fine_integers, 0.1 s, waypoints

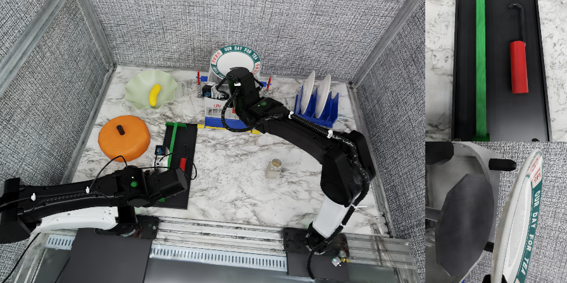R 452 -13 258, 92 13 -38, 37 6 93, 5. L 146 194 104, 60 -3 -80, -2 -100 2, 49. Camera -161 22 871, 51 3 -86, 9 -100 1
45198,-1313,25820,13933,16110,10798,454,14602,19401,10427,29543,-134,9888,4898

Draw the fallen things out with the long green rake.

45142,-1363,25809,13910,16222,10674,0,13719,20329,9627,29628,160,10384,4994
